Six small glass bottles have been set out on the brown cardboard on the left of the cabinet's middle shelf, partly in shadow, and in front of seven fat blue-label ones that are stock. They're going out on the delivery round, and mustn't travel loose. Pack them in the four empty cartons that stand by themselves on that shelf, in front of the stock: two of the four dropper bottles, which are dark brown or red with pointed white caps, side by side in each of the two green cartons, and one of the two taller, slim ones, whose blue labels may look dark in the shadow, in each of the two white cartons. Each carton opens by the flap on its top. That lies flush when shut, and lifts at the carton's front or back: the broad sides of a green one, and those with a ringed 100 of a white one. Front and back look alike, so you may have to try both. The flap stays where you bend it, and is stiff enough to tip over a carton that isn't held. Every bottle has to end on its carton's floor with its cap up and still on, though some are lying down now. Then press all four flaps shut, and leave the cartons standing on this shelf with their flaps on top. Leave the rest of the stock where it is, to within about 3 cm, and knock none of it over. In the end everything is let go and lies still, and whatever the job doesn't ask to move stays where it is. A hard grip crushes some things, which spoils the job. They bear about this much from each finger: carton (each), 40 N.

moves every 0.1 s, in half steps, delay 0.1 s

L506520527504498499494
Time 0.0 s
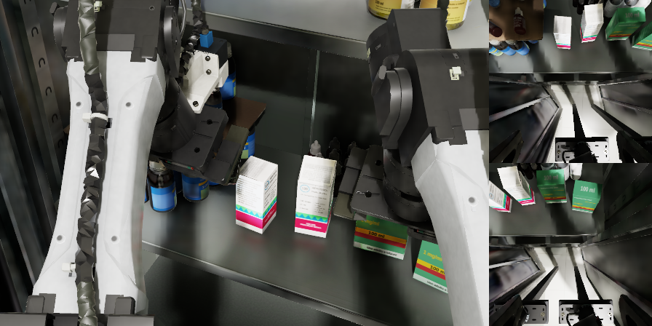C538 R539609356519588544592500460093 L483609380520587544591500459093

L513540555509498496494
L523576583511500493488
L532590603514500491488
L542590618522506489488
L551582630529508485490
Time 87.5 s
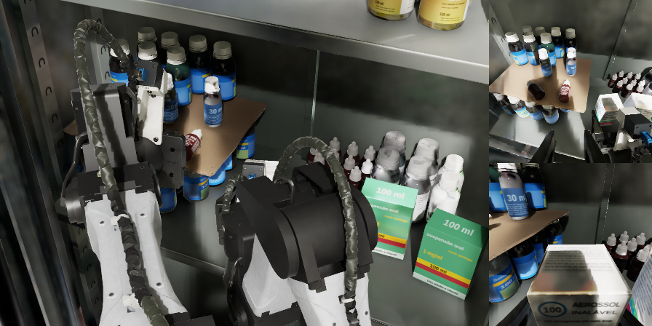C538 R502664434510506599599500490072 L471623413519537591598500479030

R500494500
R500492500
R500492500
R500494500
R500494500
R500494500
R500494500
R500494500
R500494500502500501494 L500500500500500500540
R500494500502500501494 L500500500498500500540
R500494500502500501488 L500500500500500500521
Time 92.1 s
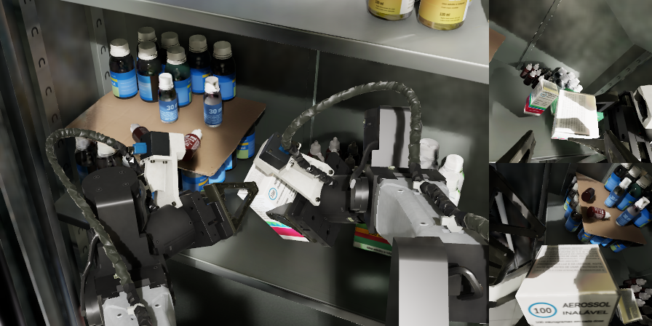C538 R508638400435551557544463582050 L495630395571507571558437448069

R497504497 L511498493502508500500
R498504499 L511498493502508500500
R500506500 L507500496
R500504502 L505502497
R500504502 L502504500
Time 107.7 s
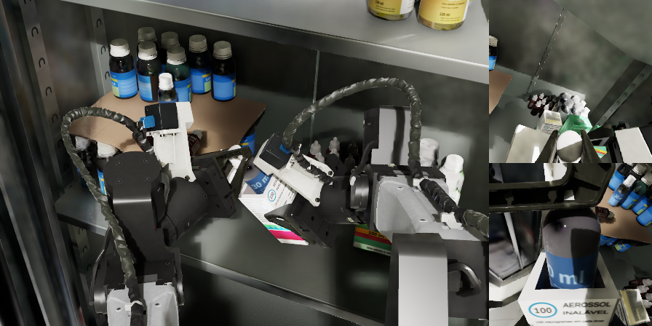C538 R507639399434551555544467584050 L497620401561495579568452445023

L517534504502496501500
L521536503502498501500
L513524503
L503510503
L497502503
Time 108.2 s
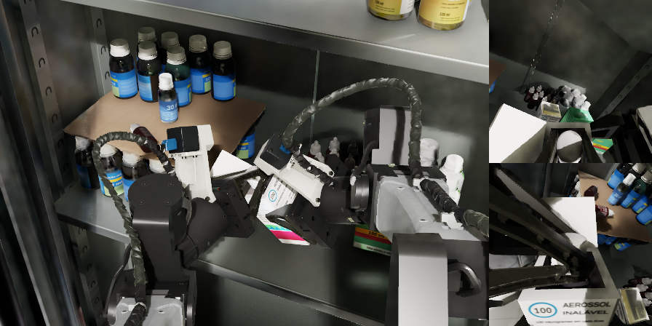C538 R508639400435552555544466583050 L502628401561496579568451445023

L496504501
L498504500
L498504500
L498504500
L498504500
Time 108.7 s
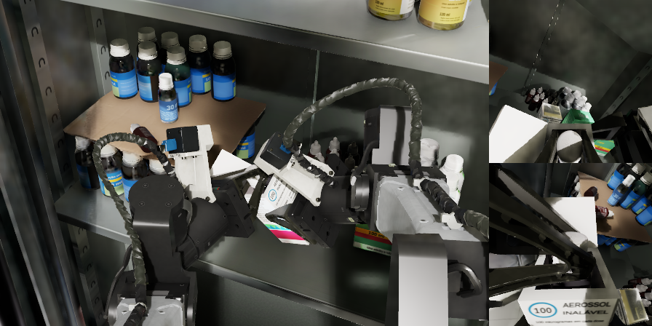C538 R508638400434551555544466583050 L502627402561495579568452445023

L500504500
hold
hold
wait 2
L500504500498500499514
L500504500498500499513
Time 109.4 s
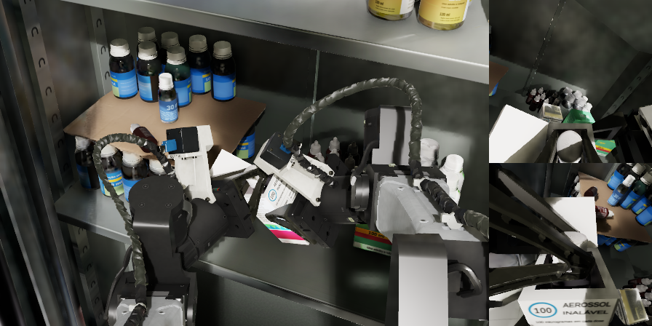C538 R508638400434551555544466583050 L502627402560495579569453445024

L500504500498500499509
L495510503494496499500
L495510503494496499500
L495510503496496499500
L495508503
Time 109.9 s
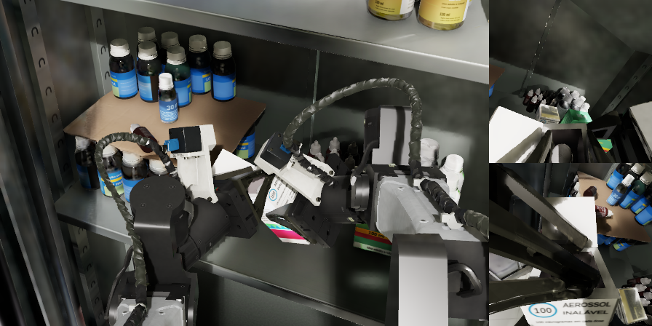C538 R508638400435551556544466583050 L502627401562494578568454443034

L495508503
L488506493490504500500
L480502484486510501500
L464496476482514504500
L458486469483522508500
L457486465487528513500
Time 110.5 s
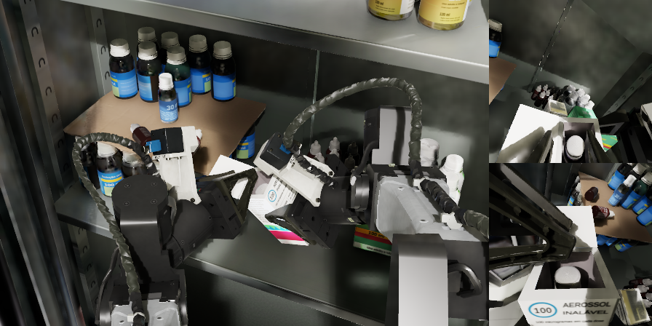C538 R507638399434551555543467584050 L495628400559500581570450449034

L462486461492534518500
L475484471498532519500
R503502503 L482480484502524516500
L503478485507522511500
L513474485510520508500
